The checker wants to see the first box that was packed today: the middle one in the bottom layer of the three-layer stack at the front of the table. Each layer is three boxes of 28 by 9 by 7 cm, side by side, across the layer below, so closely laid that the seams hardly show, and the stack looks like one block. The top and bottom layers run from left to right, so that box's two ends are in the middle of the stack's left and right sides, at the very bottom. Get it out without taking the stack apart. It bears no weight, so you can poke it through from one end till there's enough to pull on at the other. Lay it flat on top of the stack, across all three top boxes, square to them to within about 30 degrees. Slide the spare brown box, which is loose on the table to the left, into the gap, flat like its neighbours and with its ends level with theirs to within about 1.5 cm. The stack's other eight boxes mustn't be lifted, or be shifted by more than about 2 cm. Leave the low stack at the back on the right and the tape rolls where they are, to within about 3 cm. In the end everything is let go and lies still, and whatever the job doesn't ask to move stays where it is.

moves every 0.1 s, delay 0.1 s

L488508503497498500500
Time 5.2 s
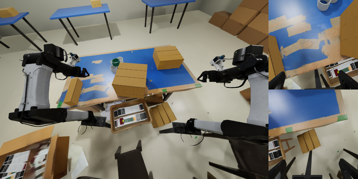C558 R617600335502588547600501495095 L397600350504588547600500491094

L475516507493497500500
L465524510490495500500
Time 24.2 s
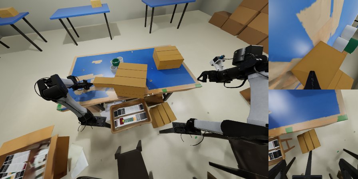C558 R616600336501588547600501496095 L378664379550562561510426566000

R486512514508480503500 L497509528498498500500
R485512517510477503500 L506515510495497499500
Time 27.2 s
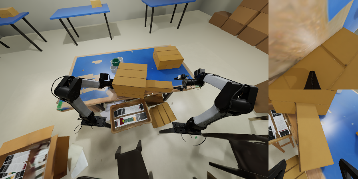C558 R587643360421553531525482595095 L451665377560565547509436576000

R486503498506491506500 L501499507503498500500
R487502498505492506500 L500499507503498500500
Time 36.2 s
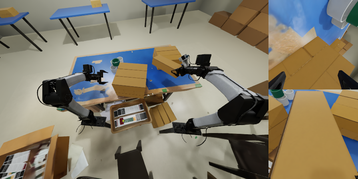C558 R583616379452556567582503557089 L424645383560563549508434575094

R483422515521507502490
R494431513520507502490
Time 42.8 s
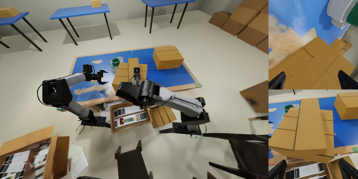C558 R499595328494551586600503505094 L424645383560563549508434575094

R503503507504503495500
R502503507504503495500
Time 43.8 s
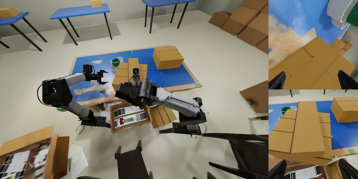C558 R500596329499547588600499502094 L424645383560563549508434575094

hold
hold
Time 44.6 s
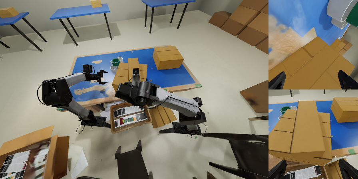C558 R500596329499547588600498502094 L424645383560563549508434575094

hold
hold
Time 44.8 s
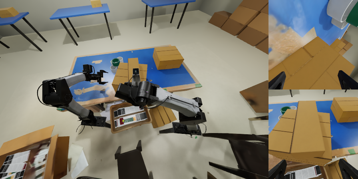C558 R500596329499547588600498502094 L424645383560563549508434575094

done
